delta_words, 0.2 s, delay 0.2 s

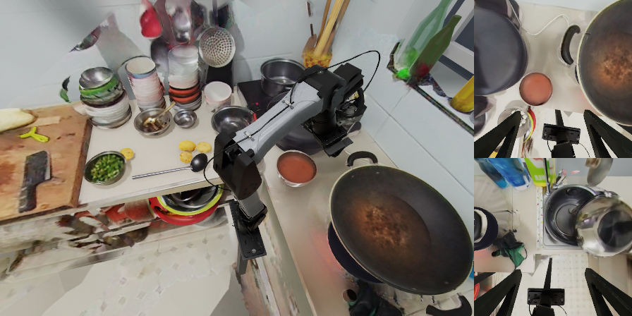R 453 474 -219, 43 89 12, 26 1 -97, 92. L 264 488 440, 38 91 16, 39 -1 -92, 92. Camera 778, 1 79 62, 100 -1 0

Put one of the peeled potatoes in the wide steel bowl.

L left 103 down 23 away 70 tipnear 2 ccw 22 tipleft 4
